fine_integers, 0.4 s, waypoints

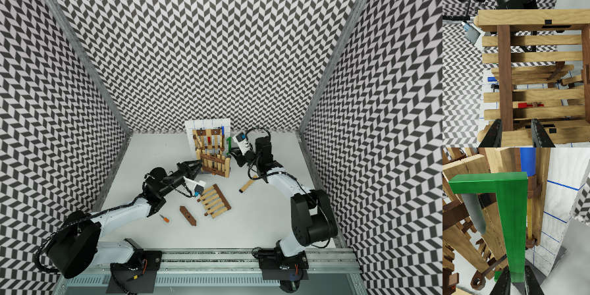R 420 -103 212, 60 72 -34, 75 -66 -8, 12. L 322 39 247, 65 -76 -2, 2 4 -100, 26. Camera -113 -59 887, 63 1 -77, 0 -100 -1
41992,-10267,21158,-20391,-8522,-13796,1189,32184,3941,24668,-6332,18298,-17670,2614

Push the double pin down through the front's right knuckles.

41950,-10480,24159,-19828,-8727,-15184,0,32167,3851,25703,-6401,17998,-17895,2544
